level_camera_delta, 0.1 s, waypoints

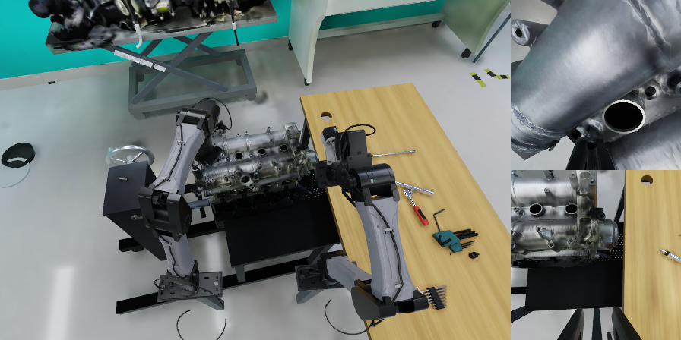R 181 655 390, -11 81 58, 98 0 19, 27. L -187 770 497, -14 98 13, 86 18 -48, 9. Camera 981, -2 86 51, 100 2 0

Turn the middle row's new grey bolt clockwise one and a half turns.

R500500500501499500501 L502503502494544506496
